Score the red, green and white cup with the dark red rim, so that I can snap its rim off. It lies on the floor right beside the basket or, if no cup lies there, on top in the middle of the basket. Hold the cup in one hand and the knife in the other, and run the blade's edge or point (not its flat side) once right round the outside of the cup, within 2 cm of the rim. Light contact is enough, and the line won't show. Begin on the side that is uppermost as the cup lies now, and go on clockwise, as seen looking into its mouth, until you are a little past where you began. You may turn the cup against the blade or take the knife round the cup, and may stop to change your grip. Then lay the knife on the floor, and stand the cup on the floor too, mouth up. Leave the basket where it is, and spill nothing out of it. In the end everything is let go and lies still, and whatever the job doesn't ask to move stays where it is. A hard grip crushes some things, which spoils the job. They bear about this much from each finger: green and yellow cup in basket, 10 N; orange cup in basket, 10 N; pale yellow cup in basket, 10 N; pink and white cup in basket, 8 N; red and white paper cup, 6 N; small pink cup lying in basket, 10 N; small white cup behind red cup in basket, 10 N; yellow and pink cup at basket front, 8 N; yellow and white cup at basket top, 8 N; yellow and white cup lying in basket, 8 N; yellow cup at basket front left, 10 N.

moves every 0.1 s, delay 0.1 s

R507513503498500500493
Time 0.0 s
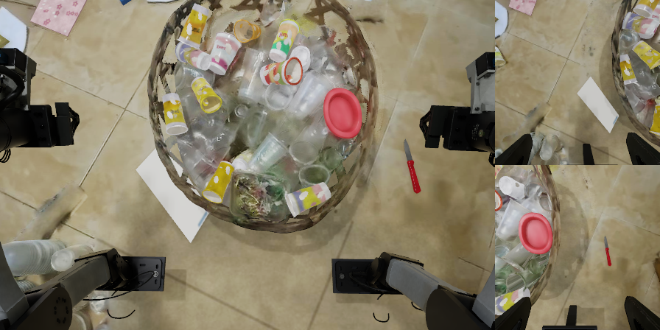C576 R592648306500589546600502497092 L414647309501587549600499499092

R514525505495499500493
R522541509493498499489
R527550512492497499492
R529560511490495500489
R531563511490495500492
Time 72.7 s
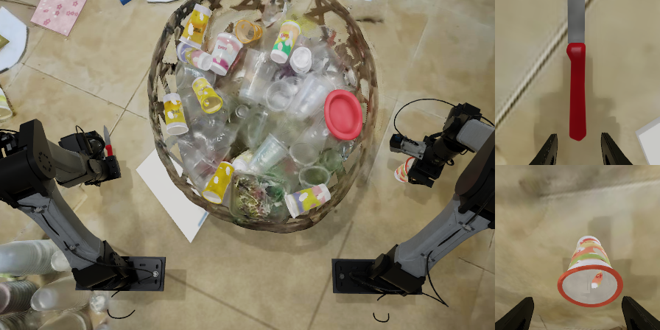C576 R623742309501600491551508586087 L395762315494596527597499526043

R506447511506500497500 L497451504503499502500
R503456508505500498500 L498460502
R502472505503500499500 L498476501
R502482505503500499500 L498487501
R502489505503500499500 L498493501
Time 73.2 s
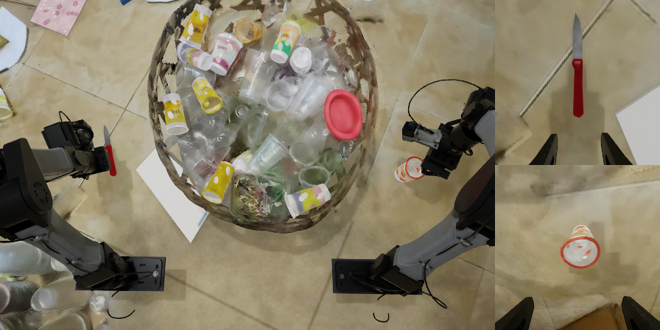C576 R624727311502600494551504586087 L394747316493595529597499526043

R501490504503500499500 L498494501
R501490504503500499500 L498494500
R501490503 L498494501
R501493503 L498494501
R500497502 L499497500
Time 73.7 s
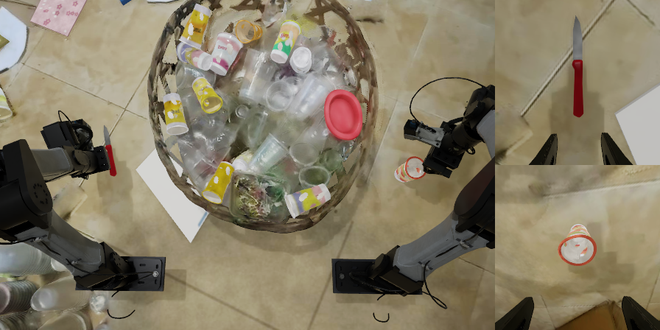C576 R624724312503600496551502586087 L394746317493595530597499526043

hold
hold
hold
hold
hold
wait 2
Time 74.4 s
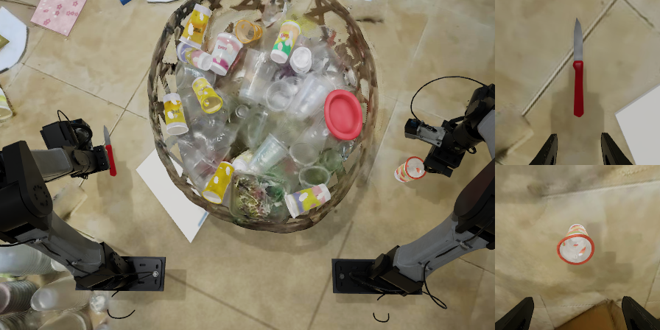C576 R624724312504600496551501586087 L394745317493595530596499526043

hold
hold
hold
hold
hold
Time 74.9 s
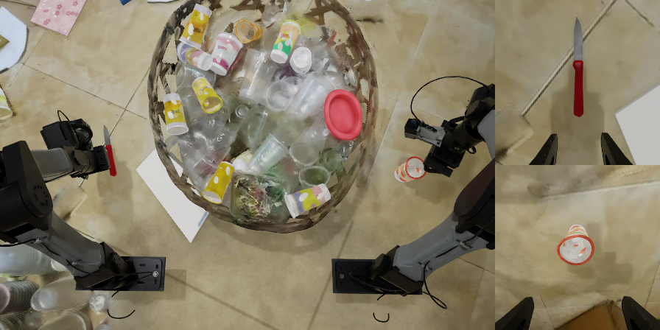C576 R624724312503600496551501586087 L394745316493595530596499526043

hold
hold
hold
hold
hold
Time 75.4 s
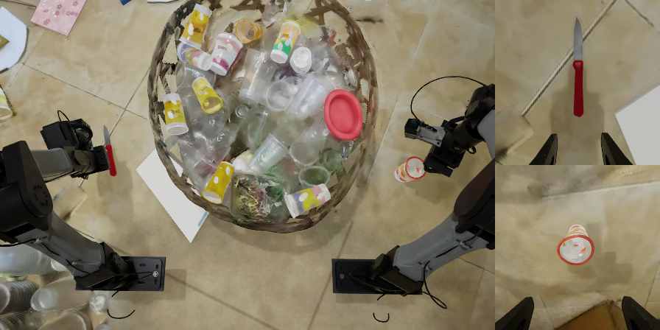C576 R624724312503600496551501586087 L394745316493595530596499526043

done
